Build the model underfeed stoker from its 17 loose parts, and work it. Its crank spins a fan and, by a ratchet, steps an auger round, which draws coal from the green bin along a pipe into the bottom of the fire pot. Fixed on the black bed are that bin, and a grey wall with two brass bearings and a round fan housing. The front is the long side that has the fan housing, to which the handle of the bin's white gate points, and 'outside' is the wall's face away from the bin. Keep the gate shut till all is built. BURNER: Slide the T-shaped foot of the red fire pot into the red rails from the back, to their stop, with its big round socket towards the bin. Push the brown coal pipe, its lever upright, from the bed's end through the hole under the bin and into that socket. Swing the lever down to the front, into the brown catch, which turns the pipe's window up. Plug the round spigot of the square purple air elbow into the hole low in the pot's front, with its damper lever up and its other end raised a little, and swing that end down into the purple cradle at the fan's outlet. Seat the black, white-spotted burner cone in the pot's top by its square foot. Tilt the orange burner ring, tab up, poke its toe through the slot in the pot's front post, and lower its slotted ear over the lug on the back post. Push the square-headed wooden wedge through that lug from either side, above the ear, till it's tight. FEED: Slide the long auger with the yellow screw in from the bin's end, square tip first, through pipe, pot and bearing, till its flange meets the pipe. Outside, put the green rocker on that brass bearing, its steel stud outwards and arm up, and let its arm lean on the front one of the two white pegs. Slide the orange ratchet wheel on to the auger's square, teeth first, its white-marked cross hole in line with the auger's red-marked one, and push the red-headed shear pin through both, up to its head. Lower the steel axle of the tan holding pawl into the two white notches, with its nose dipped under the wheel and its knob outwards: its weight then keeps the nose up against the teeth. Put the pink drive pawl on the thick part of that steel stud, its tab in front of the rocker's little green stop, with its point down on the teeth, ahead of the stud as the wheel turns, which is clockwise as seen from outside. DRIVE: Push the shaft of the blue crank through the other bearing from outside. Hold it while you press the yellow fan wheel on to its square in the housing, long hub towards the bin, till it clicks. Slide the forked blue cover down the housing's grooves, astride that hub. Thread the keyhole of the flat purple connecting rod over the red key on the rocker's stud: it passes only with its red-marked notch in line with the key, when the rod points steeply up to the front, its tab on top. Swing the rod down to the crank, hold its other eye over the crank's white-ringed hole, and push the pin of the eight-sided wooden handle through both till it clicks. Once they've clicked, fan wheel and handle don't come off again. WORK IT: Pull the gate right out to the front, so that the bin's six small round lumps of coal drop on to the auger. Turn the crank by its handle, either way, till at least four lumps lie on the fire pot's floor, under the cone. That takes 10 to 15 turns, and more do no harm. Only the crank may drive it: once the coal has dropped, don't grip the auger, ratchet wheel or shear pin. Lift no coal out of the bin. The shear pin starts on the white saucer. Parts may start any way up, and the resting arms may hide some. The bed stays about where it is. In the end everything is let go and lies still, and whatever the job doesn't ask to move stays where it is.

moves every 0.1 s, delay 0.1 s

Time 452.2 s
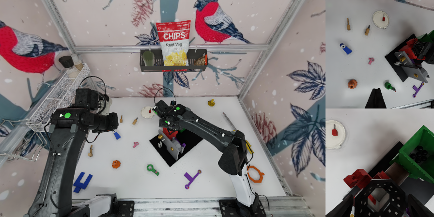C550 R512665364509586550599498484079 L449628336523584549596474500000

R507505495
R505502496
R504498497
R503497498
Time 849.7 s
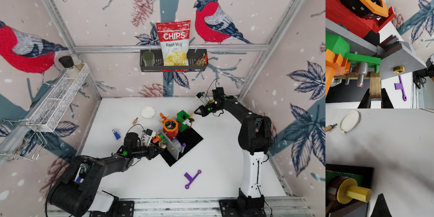C550 R552680395437572529568532567000 L500679328590537524543432440013

hold
hold
hold
hold
hold
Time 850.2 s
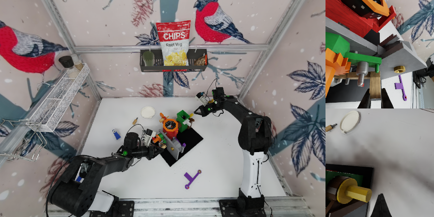C550 R552680395437572529568532567000 L499680328590537524543432441013

hold
L499500500
L499500502
L498500503
L497500504
L496500504
L497500504
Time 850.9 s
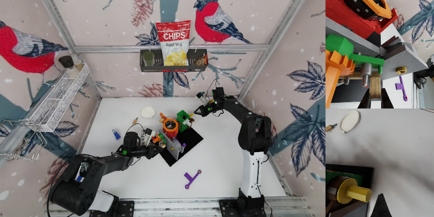C550 R552680395437572529568532567000 L499680330590537524544432441013

L498500503
L498501501
hold
hold
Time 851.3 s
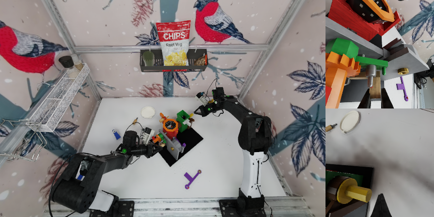C550 R552680395437572529568532567000 L498680331590537524544432441013

hold
hold
L501501500500499499490
L500502500
L501504500502499501490
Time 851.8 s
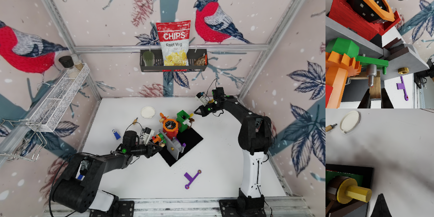C550 R552680395437572529568532567000 L498680331590537524543432441013

L501505499503499502490
L501506498507499504490
L501508498510499507490
L501509498512498508490
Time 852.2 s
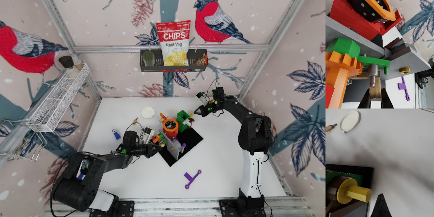C550 R552680395437572529568532567000 L497681331589538525545435439013

L501509498512498509490
L501508498513498509490
L500506499514498510490
L500505499515498510490
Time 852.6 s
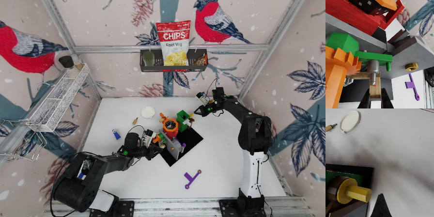C550 R552680395437572529568532567000 L498684330587542528549443434013

L500506500515498510490
L500506500514498510490
L500506500514498510490
L500506500514497510490
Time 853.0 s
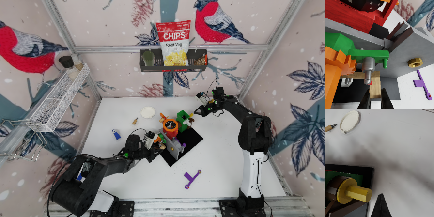C550 R552680395437572529568532567000 L498685330583545532552455428013

L500506500514497510490
L500506500514498510490
L499506501514498510490
L499506501514498510490
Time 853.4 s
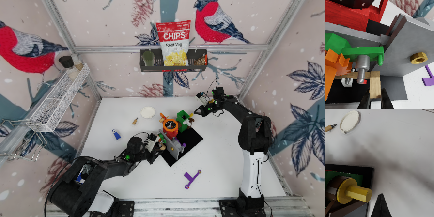C550 R552680395437572529568532567000 L498687330579548538556470423013

L499506501514498510490
L499506501514498510490
L499506501514497510490
L499506501512497509490
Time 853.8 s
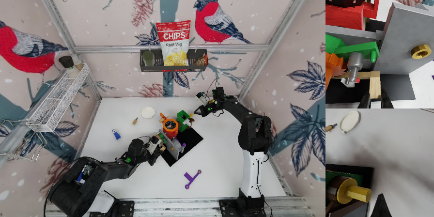C550 R552680395437572529568532567000 L498689330575550543558482420013

L499505501510498507490
L499503501507498505490
L499503501505498503490
L499502501503498502490
